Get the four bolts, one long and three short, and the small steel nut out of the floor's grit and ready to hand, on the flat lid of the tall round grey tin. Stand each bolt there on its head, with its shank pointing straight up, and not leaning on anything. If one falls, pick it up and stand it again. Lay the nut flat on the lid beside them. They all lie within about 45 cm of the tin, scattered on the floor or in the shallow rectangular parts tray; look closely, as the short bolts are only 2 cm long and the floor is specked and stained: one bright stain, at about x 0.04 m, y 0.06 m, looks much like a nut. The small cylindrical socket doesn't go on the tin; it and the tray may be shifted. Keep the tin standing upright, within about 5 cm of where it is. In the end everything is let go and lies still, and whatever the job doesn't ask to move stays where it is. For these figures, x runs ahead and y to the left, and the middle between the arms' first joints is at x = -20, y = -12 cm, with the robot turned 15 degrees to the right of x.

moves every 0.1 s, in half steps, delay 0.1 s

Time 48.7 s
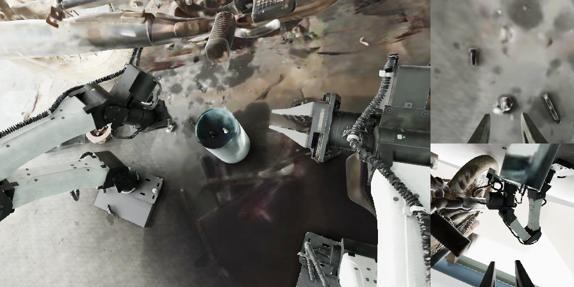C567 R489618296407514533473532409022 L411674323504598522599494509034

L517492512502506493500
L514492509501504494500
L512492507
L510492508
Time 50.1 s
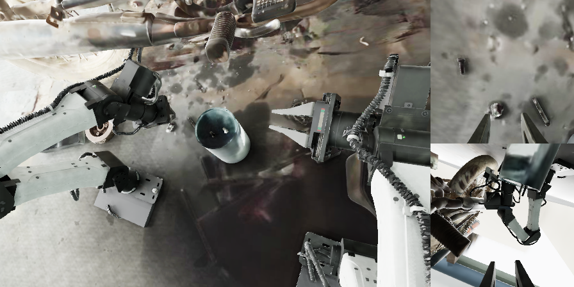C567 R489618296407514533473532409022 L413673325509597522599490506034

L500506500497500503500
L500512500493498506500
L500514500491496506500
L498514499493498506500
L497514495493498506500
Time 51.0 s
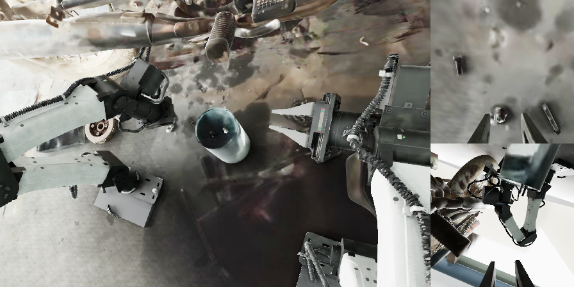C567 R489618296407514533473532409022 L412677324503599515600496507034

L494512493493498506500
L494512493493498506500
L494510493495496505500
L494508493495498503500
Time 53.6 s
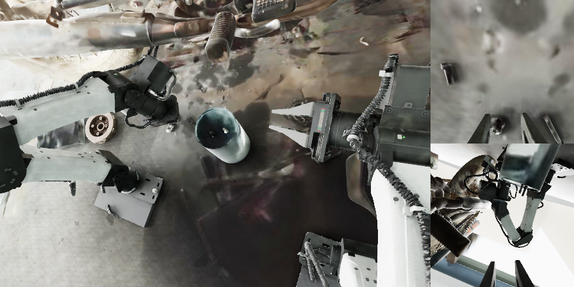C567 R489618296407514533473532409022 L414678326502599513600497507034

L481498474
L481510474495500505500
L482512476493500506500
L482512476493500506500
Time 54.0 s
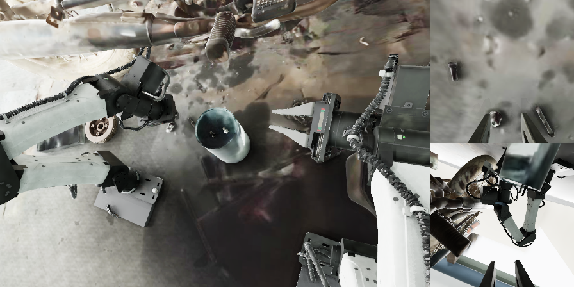C567 R489618296407514533473532409022 L414677326505599516600494507034

L482512476493500506500
L482512476493500506500
L482512476493500506500
L484508477495500505500
L490504484
L494500491
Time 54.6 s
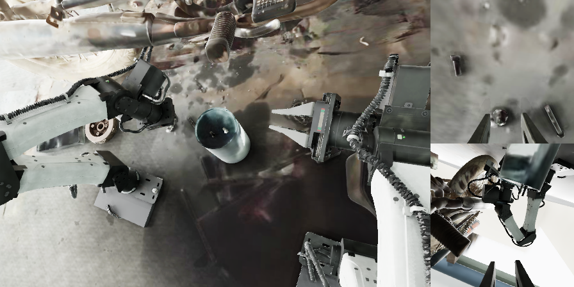C567 R489618296407514533473532409022 L412678323503599514600496507034

L497500495
L497500495
L497500495
L497500495
L497500495
L497500495
L497500497
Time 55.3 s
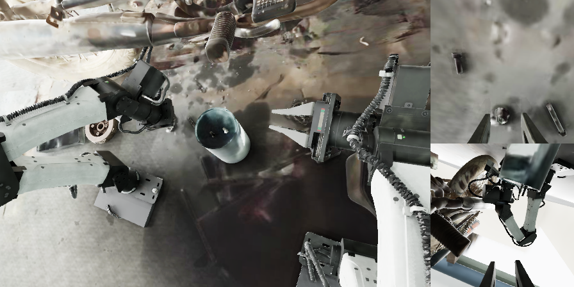C567 R489618296407514533473532409022 L412678323503599514600496507034

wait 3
L497506497497498503500
L497510495493498504500
L497510495493498504500
L497512497493498506500
L495514497493498506500
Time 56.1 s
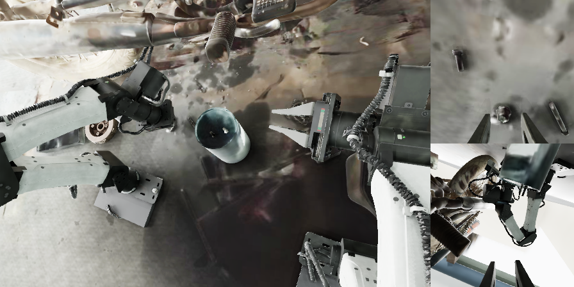C567 R489618296407514533473532409022 L412679322502599513600497507034

L495514497493498506500
L497514497493498506500
L498512499493498506500
L498510499493498504500
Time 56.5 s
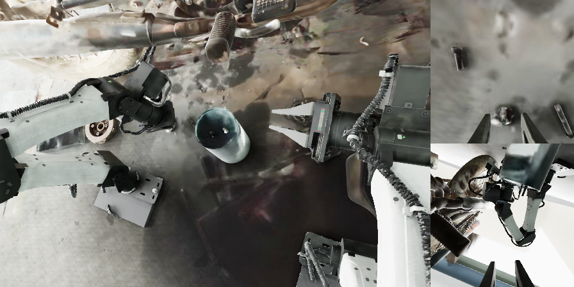C567 R489618296407514533473532409022 L411680322500599510600499507034

L500508500
L500506502
L500504502
L500504502
L501504504
L499504504
L499504504
L501504504
L501504504
L500504502
L501504504
L500504502
L501504504
L501504504
L501504504
L501504504
L501504504
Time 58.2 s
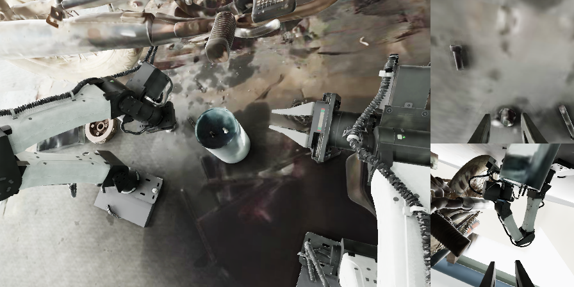C567 R489618296407514533473532409022 L411681321499600509600501507034

L501502504
L500500500
hold
L500498500
L500496500
hold
L500496500500500500467
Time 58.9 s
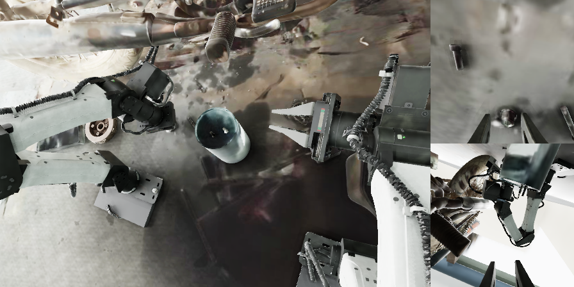C567 R489618296407514533473532409022 L411681321498600508600501507034

L500496500500500500467
L500496500500500500483
L500496502500500500484
L500496502500500500484
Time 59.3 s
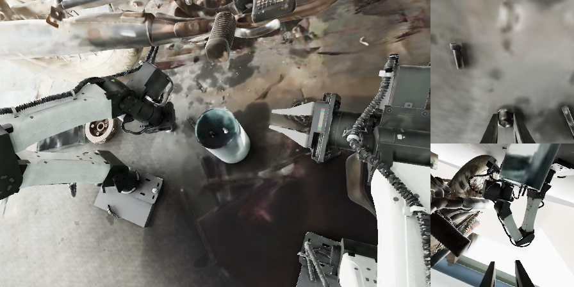C567 R489618296407514533473532409022 L410681321498600508600501507018

L500496502
L500496502
L501496504
L501496504
L503496503
L503496503
L503496503
L503496503
L503496503
L503496503
L503496503
L503496505
L503498503
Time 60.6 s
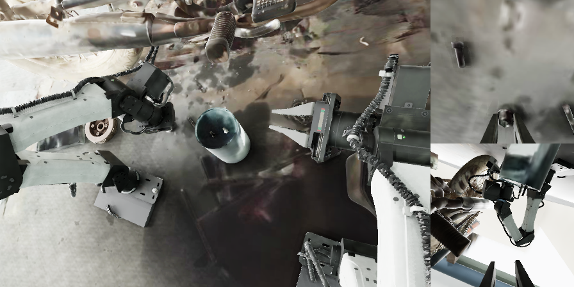C567 R489618296407514533473532409022 L410681320498600507600502507018

L503498503
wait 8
L500488492502500500490
L502474481504500501490
L500470449513502501490
L499470420519504502490
L510452415522498499490
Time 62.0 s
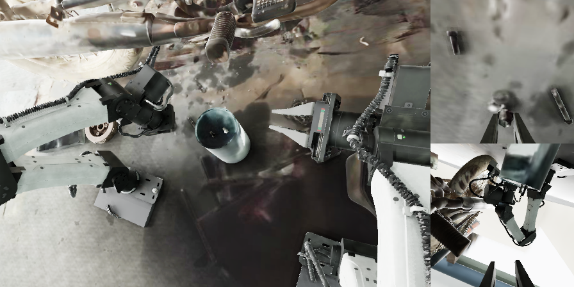C567 R489618296407514533473532409022 L413677317501599511600499502017

L512442421519486502490
L530418464513474501490
L550392502509468496490
L559374525512468489490
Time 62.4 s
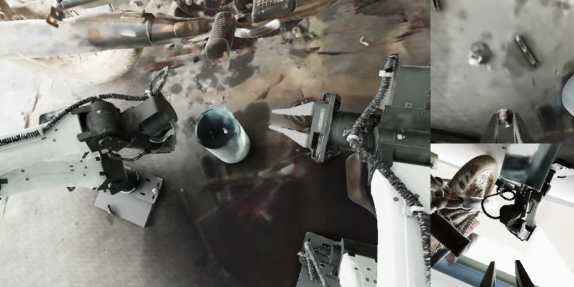C567 R489618296406514533473532409022 L421665305506598519600494498017

L552376518513474487490
L550384502511480495490
L554388495511478502490
L562418491505476513490
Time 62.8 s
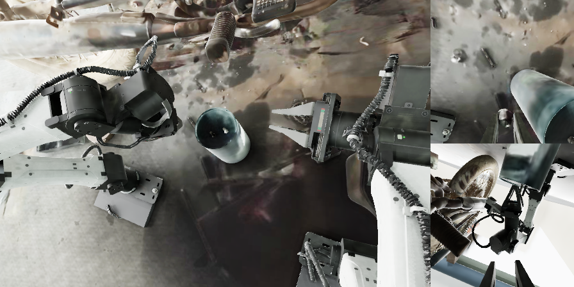C567 R489618296406514533473532409022 L435642307515596524598483507017

L562446491502474518490
L548488495495474522490
L539514499493474522490
L523528501494480518490
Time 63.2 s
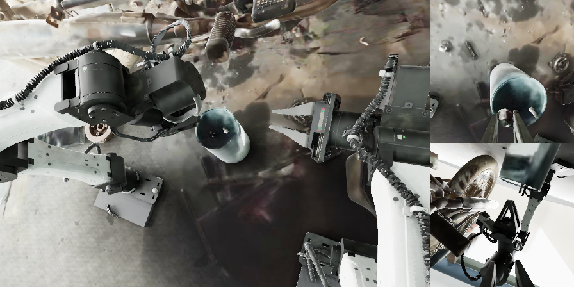C567 R489618296406514533473532409022 L449633306509597524598487516017

L516530500493484512490
L505520497496490507490
L501510498497494503490
L500506498
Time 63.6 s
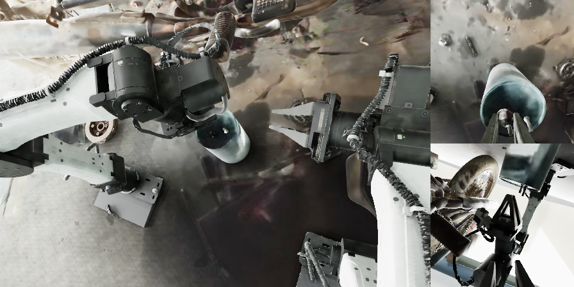C567 R489618296406514533473532409022 L452637306502598522597493522017

L498506499
L500504498
L498504499
L498504500
L498504500
L498506499
L498504499
L498506499
L498504500
L498504500
L498504500
L498504499
L498506499
L498504499
L498506500
L498504500
L498504500
L498504499
L498504499
L498504499
L498504500
L498504500
L502508501499496504490
L509512502499496504490
L509512502499496504490
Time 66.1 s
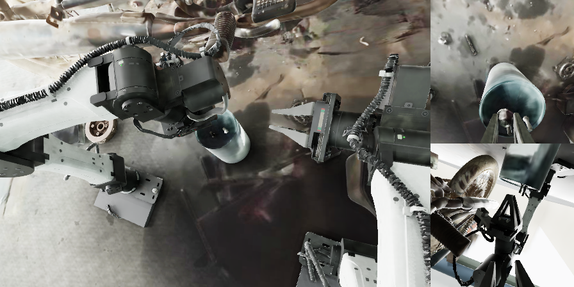C567 R489618296406514533473532409022 L452637306501598521597494524017

L506514501499496506490
L506514501499498506490
L506516501498498507490
L502520501498498509490
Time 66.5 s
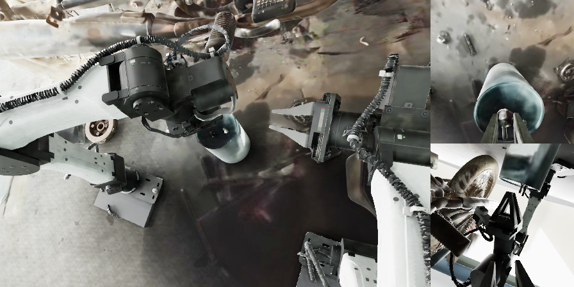C567 R489618296406514533473532409022 L454639306499598521597496525017

L500522500498498511490
L498520500498498509490
L498518500498498509490
L498518500498498509490
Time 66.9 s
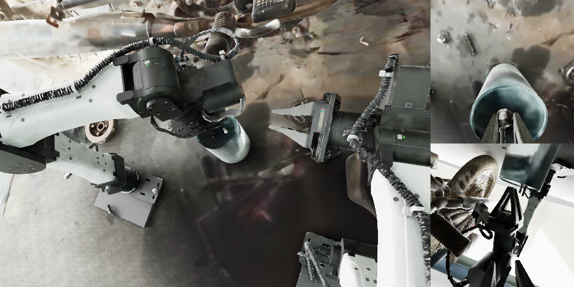C567 R489618296406514533473532409022 L454641306496598520597499525017

L498518499498500509490
L498518499498500509490
L496518499498500509490
L496518499498498509490
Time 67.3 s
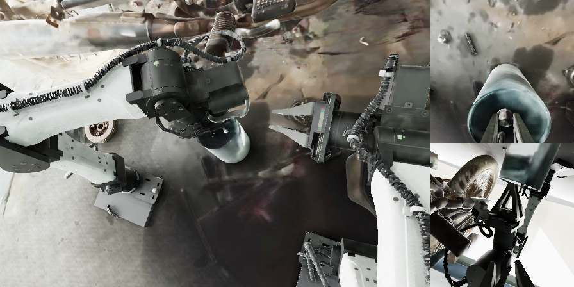C567 R489618296406514533473532409022 L454643306493598519597502525017

L496520499498498509490
L496520499498500509490
L496522499498500511490
L500500500500500500490
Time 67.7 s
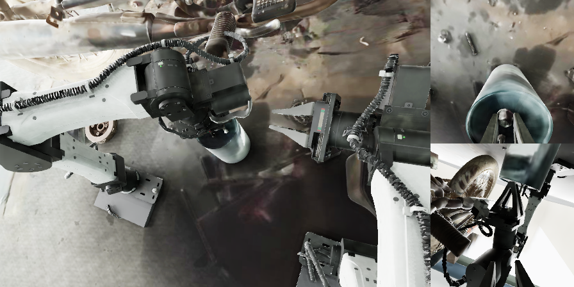C567 R489618296406514533473532409022 L454644306492598519597503525017

hold
hold
hold
L500502500500500500514
L500502500500500500508
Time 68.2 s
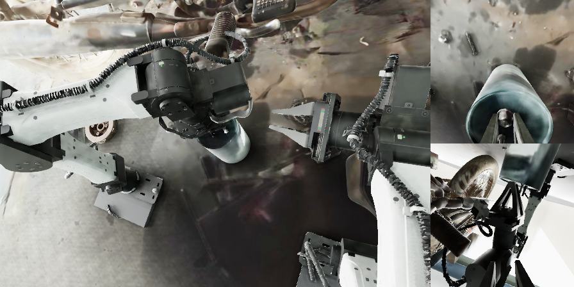C567 R489618296406514533473532409022 L454644306491598519597504525018

L500502500500500500506
hold
hold
hold
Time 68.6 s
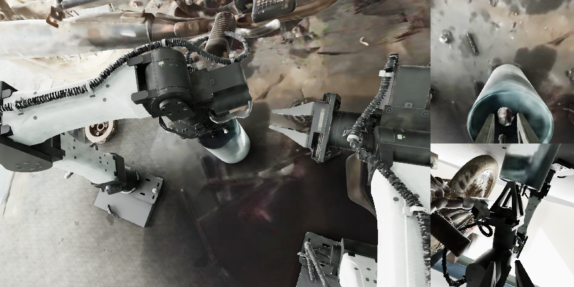C567 R489618296406514533473532409022 L454644306491598519597504525025

hold
L502492500
L501482498
L490464494504502499500
L479448491508504500500
L439448488515512501500
L407444490522516499500
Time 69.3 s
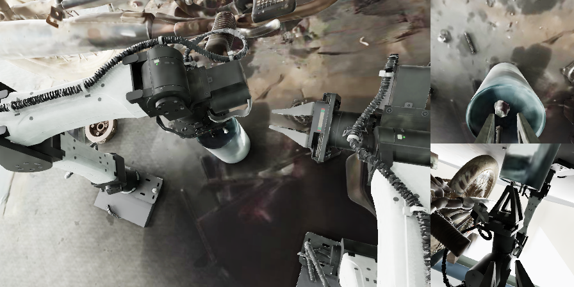C567 R489618296406514533473532409022 L455641305493598519597502524025

L368470509524520498500
L350502528521522501500
L357546545518524506500
L380568556515524503500
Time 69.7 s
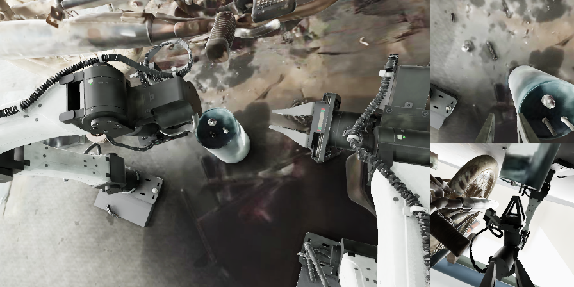C567 R489618296406514533473532409022 L435638304498597526599498517025

L402584554519526502500
L416588551524528498500
L427596548532528496500
L434600549538526495500
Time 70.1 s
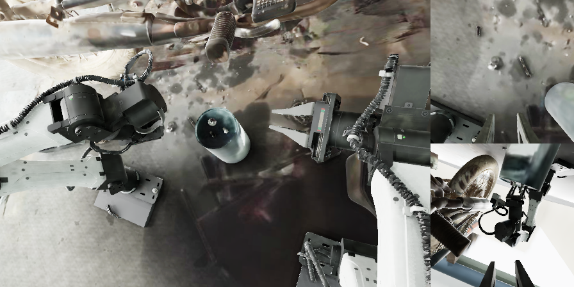C567 R489618296406514533473532409022 L413655310498595531600499509025

L448598566538522497500
L461594586536518497500
L482558613528516497500
L498526628522518499500
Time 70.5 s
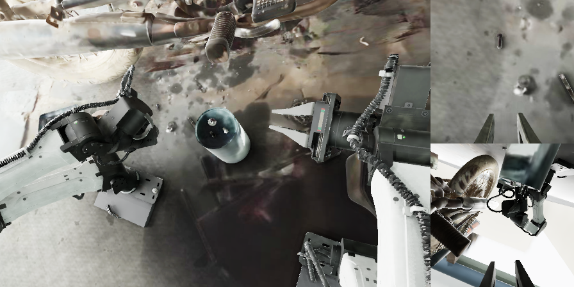C567 R489618296406514533473532409022 L402671316498592539600499508025

L516500626517522496500
L521496612515526494500
L525488595518526489500
L525482585521520487500
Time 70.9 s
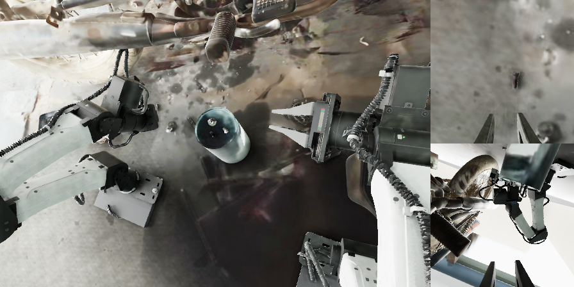C567 R489618296406514533473532409022 L398677329495593537600502507025

L526480564520518489500
L523480546517514492500
L521478536515510494500
L516480533513508495500
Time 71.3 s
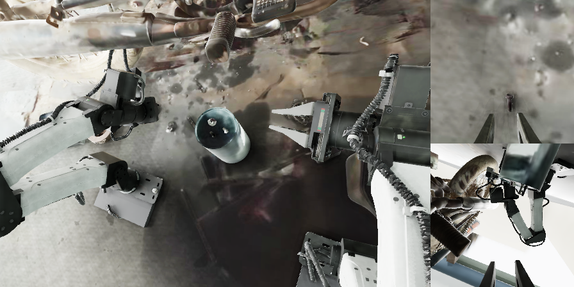C567 R489618296406514533473532409022 L399678334500591540600500501025

L515480529513506495500
L513480530511504495500
L513480528511504495500
L513480528511504495500
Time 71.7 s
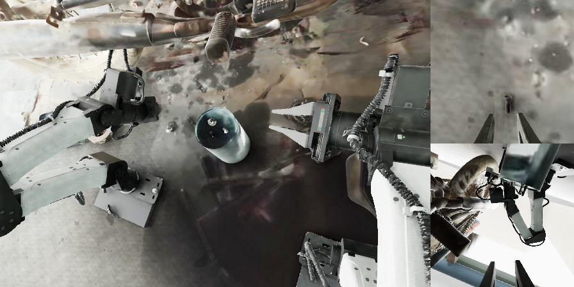C567 R489618296406514533473532409022 L399677335501591541600499500025

L512482526511504495500
L512482526511504495500
L512482526511504495500
L510482526511504495500
L510482526511504495500
L510484524511502495500
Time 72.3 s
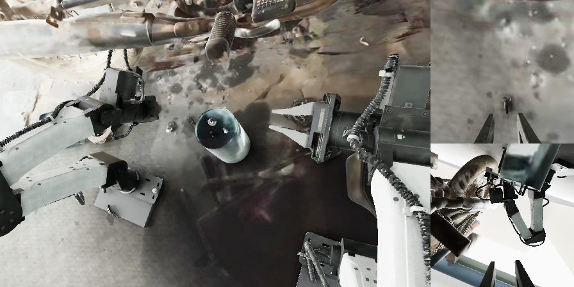C567 R489618296406514533473532409022 L399677335501591541600499500025

L509484520509502496500
L509486520510502498500
L509486519508502498500
L509486519508502498500
L509486519508502498500
L508488517508502498500
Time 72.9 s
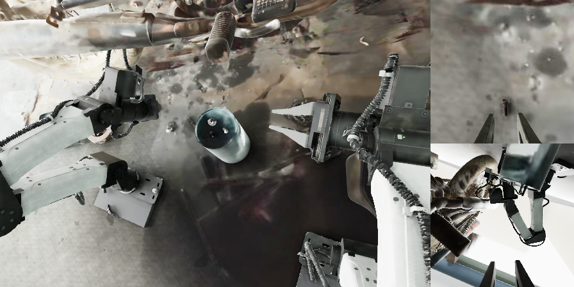C567 R489618296406514533473532409022 L400677336502591542600498499025

L506488517508502498500
L506490515508502498500
L505490513506502499500
L505490513506502499500
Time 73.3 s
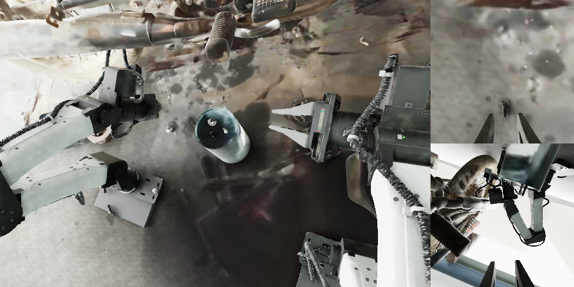C567 R489618296406514533473532409022 L400676337502590543600498499025

L505490513
L505498511502502500500
L505504511498502500500
L505506511497502503500
L505504513496500501500
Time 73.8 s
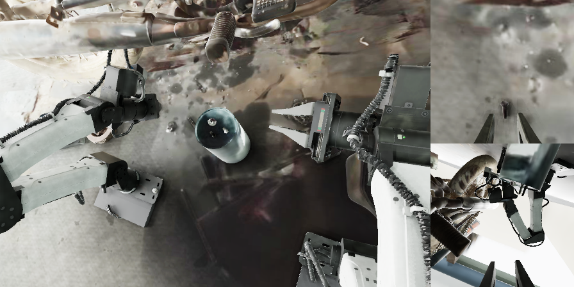C567 R489618296406514533473532409022 L400677336501591541600499499025

L506500517498500500500
L506500515
L505500513500500500500
L504502509
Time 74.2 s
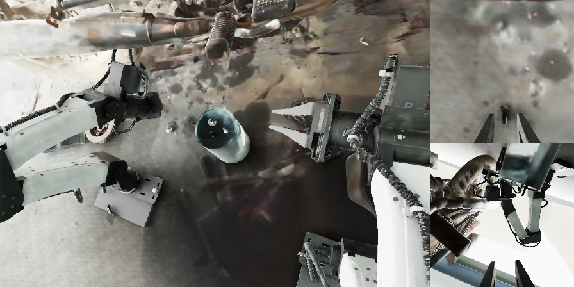C567 R489618296406514533473532409022 L400679337500593538600501499025

L504502507500500500500
L502500508
L502500508
L504498507
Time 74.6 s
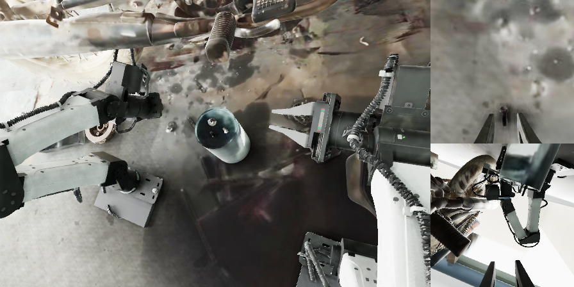C567 R489618296406514533473532409022 L400680337499593536600501499025

L504496507
L504496507
L504496507
L502496508
L502496508
L504496507
L502496508
L502496508
L502498508
L504496507
L501496506
L501496506
L501496506
L501498506
L501496506
L501496506
L501498506
L501498506
L501498506
L501498506
L501498506
L501498504
L501498504
